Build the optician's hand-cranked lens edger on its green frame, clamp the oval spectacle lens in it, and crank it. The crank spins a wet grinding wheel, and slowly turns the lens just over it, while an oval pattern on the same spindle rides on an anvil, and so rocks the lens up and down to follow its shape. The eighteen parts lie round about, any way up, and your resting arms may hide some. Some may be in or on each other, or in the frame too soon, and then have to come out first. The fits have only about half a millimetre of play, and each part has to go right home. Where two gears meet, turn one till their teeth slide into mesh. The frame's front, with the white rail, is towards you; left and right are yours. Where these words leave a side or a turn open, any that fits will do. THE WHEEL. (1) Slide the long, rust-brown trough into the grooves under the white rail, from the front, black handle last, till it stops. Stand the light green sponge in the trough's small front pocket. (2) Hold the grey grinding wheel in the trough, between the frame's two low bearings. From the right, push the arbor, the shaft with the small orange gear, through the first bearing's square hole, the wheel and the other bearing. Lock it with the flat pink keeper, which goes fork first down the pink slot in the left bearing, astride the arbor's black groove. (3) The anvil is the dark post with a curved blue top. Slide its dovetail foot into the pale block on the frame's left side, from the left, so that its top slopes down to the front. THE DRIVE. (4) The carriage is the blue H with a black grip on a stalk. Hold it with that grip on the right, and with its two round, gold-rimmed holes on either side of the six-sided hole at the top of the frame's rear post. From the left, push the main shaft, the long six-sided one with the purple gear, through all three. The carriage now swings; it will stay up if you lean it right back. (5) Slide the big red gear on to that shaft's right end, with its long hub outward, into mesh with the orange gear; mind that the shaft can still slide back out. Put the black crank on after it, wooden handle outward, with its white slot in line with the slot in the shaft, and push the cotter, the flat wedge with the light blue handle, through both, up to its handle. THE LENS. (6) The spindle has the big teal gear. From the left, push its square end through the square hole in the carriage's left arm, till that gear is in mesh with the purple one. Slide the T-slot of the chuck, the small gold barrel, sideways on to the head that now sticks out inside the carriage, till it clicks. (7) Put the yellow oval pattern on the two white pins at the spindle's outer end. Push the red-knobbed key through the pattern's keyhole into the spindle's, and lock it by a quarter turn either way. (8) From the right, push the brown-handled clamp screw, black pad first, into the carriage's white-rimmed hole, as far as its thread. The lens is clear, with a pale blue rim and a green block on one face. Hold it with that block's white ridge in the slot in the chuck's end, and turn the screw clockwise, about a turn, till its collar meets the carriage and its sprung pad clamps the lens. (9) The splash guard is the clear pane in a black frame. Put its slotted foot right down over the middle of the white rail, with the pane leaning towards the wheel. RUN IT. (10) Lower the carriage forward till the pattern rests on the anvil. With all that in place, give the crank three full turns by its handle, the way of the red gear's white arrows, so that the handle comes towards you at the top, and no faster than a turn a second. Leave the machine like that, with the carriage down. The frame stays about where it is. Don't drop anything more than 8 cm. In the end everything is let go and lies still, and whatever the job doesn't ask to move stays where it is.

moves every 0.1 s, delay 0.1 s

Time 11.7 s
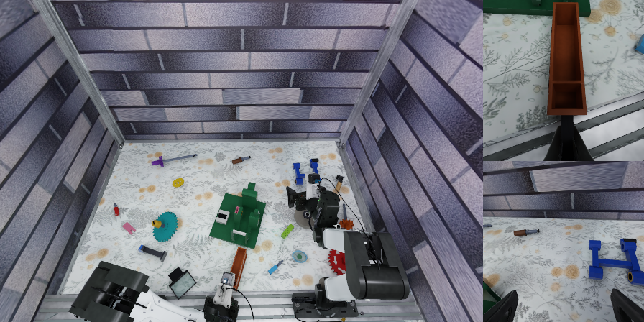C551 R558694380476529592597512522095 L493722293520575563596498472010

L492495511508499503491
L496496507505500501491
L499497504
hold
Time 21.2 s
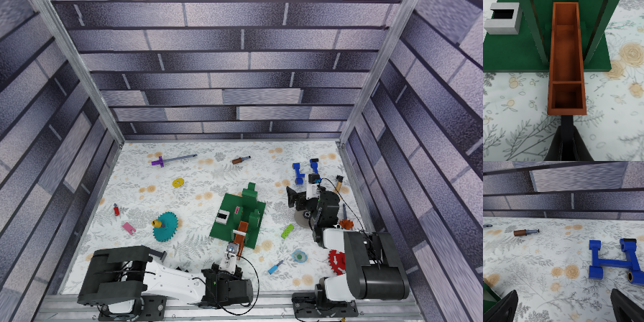C551 R558694380476529592597512522095 L496722317519572567596501472010

L505501508
L506501510
L507501512
L507501512
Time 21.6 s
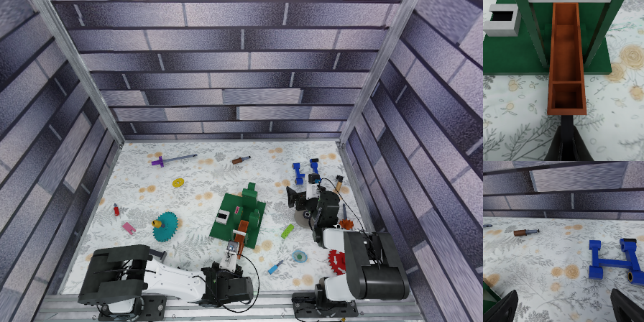C551 R558694380476529592597512522095 L497722318519572566596501472010

L508501514
L500500500
L500500500500500500491
hold
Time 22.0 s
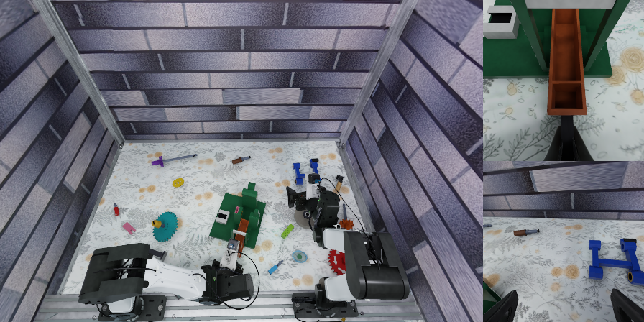C551 R558694380476529592597512522095 L497722319519573566596500471010

hold
L500500499502499500491
L501500498503498500491
L501500500503498500491
L500500501503498500491
L501501500502498500491
L501502500
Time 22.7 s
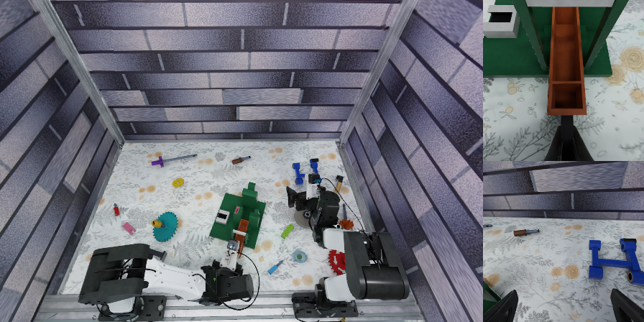C551 R558694380476529592597512522095 L497722319519573566596500472010

L502501503501499500491
L503501506
L503501507
L505501508
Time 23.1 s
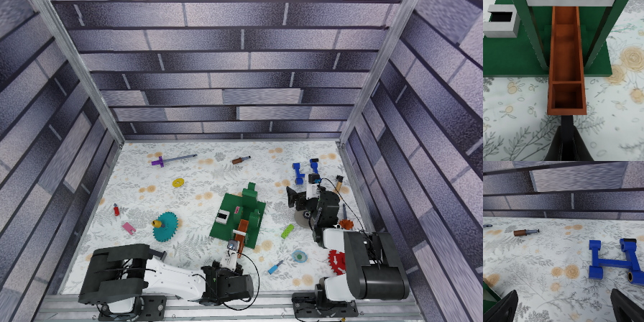C551 R558694380476529592597512522095 L497722319519573566596500472010

L506501510
L506501513
L507501514
L508501517
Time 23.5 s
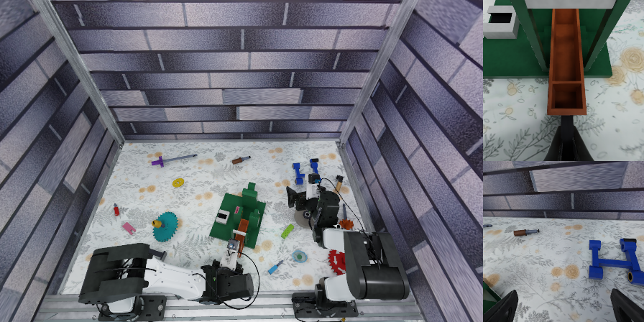C551 R558694380476529592597512522095 L497722319519573566596500471010

L500500500500500500491
L500500500
hold
hold
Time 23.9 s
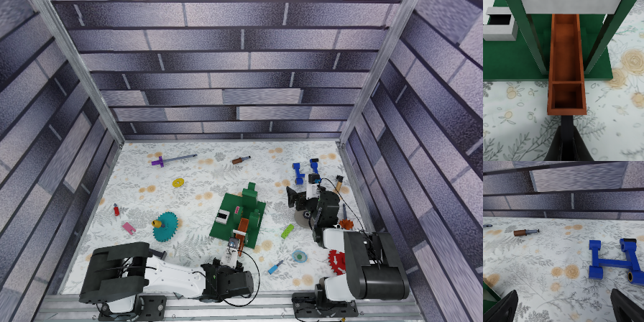C551 R558694380476529592597512522095 L497722320520573566596500471010

L500500500501499500491
L501499500503498499491
L501499501503498499491
L501499501503498499491
L501500500502498499491
L501502499501499500491
L501502502
L502501505
L503501506
L504501508
L505500509
L506500512
L507500515502499500491
L508500517
L509500520
L500500500500500500491
L500500500
L499500498
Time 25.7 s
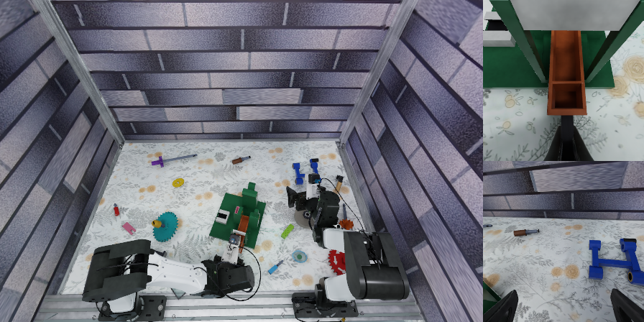C551 R558694380476529592597512522095 L498722323519573566596500472010

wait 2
L500499500501499499491
L502498500502499498491
L502499500
L502499500
L501500500502499499491
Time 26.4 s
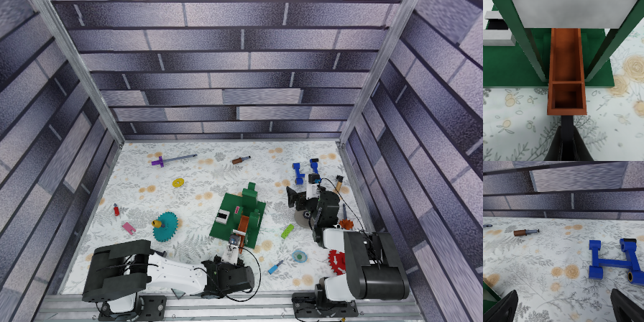C551 R558694380476529592597512522095 L498722323519573566596500472010

L499501499501499500491
L500501502
L502501505
L502501507
L504501508
L505501510
